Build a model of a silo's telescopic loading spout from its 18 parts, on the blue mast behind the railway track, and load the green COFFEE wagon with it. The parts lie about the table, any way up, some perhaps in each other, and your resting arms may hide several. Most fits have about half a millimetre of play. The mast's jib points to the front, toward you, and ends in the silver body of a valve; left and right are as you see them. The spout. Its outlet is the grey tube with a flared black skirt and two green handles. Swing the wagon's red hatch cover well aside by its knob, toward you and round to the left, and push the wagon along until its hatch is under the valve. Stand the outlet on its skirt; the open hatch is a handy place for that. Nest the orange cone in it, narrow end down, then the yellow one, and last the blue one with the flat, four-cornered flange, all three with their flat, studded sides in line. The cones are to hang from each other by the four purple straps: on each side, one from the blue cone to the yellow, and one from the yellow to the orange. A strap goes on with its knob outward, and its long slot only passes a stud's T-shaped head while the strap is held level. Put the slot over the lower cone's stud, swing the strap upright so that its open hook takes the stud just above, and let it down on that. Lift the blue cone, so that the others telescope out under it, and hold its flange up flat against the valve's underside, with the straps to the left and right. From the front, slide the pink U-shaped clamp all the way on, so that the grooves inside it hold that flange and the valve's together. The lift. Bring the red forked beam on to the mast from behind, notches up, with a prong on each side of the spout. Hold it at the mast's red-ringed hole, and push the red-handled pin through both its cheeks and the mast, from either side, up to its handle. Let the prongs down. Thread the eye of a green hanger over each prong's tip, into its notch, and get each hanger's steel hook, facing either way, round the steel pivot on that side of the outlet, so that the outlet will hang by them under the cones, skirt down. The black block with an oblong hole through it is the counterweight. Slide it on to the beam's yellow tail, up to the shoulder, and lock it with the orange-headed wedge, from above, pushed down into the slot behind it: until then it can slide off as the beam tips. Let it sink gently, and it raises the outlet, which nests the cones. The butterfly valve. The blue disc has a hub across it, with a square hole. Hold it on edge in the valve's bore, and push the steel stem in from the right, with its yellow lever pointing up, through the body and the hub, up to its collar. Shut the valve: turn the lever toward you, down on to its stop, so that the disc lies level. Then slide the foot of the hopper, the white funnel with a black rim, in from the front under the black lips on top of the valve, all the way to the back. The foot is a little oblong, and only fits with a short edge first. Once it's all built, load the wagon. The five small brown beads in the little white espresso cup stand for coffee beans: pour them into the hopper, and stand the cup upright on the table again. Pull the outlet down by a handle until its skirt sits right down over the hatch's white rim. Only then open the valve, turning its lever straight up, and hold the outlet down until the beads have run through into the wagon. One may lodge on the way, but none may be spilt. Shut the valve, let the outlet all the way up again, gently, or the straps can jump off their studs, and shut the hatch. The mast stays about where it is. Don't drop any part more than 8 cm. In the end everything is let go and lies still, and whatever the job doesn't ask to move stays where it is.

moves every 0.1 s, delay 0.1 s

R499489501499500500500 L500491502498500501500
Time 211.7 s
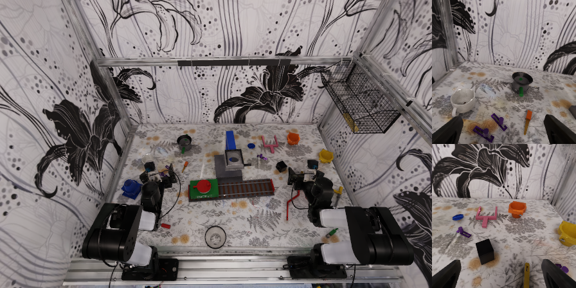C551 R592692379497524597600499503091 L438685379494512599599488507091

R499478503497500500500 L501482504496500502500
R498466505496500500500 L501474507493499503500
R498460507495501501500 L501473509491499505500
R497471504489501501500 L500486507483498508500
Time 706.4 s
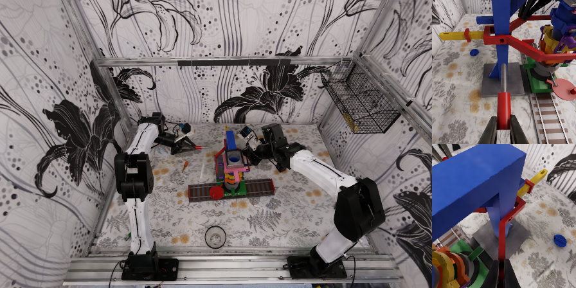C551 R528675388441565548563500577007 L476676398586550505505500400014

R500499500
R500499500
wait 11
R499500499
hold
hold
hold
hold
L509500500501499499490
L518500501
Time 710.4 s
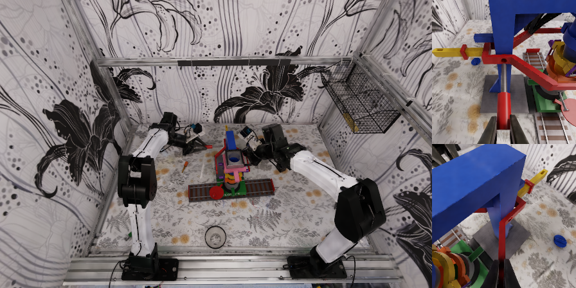C551 R528674388441564549564500577007 L488676398587548509510502400014

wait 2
L501500500
L502500501
L503500501
L503501500
L502500500
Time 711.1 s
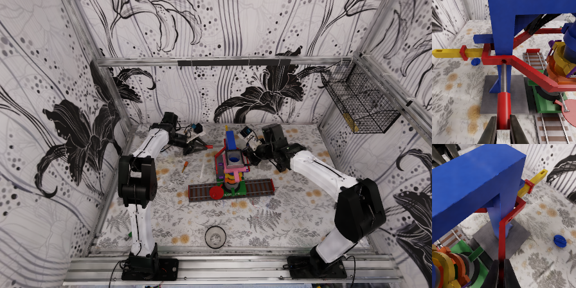C551 R528674388441564549564500577007 L489676398587548509509502400014

L502500500
L502499500
L502499501
L502500501
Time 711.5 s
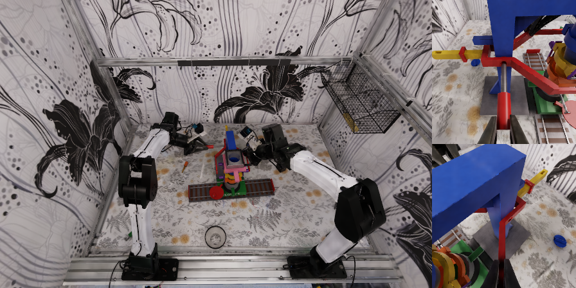C551 R528674388441564549564500577007 L489676398587548509509502400014

L502500502
L502501502
L502502501
L503501500
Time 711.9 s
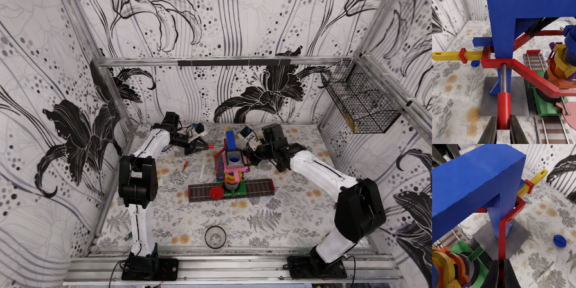C551 R528674388441564549564500577007 L490676398587548509510502400014

L503501499
L503501500
L503500501
L502501501
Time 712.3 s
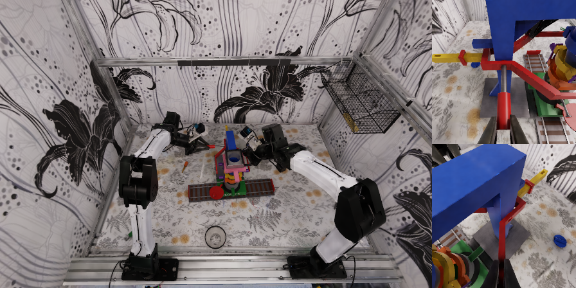C551 R528674388441564549564500577007 L491676398587548509510502400014

L502501502
L503502502
L503502501
L503502501
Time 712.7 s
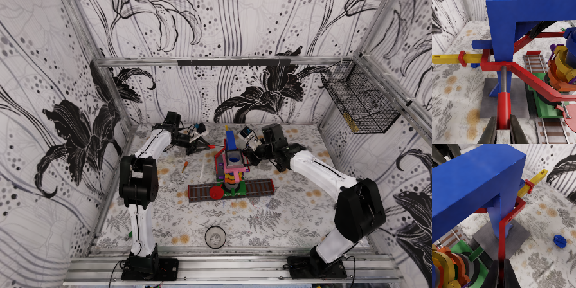C551 R528674388441564549564500577007 L492676398587548509510502400014

L503502500
L503502500
L503502501
L502502501
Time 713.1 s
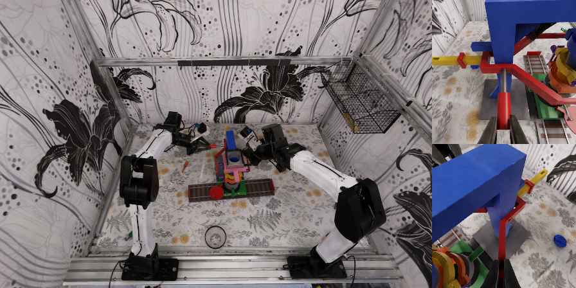C551 R528674388441564549564500577007 L493676398587548509510502400014

hold
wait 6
L503501501
L507501501
L509501501
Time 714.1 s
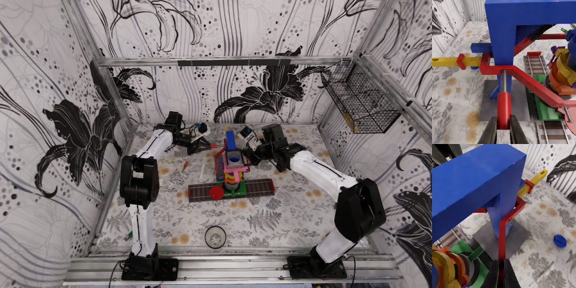C551 R528674388441564549564500577007 L493676399587548509510502400014

L511502501
L511502501
L511502501
L510502501
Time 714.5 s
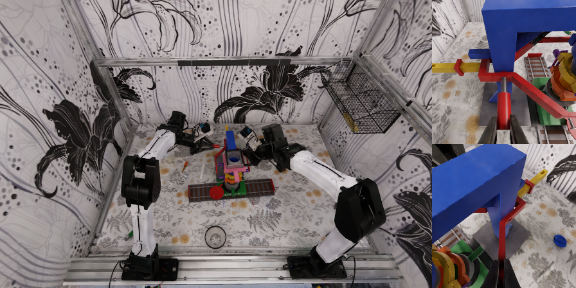C551 R528674388441564549564500577007 L496676399587548510510502400014

L508502501
L507502501
L507502501
L507502501
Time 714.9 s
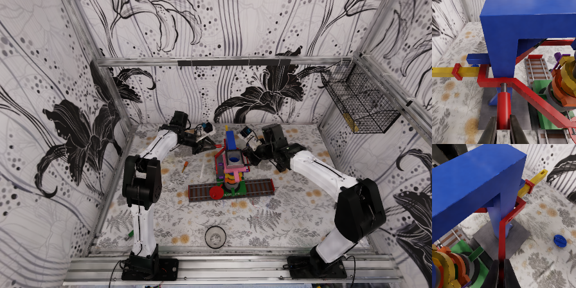C551 R528674388441564549564500577007 L498676399587549510510502401014

L508502502
L508502502
L508502502
L509502502
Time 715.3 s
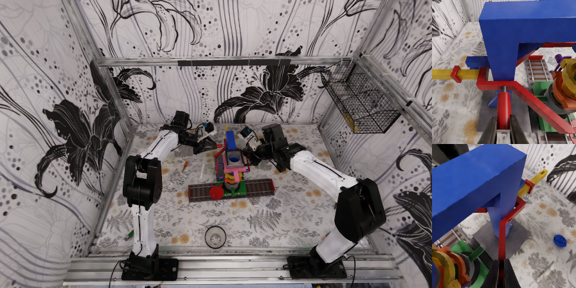C551 R528674388441564549564500577007 L499676399587549510510502401014

L510502502
L510502502
L510502502
L510502502
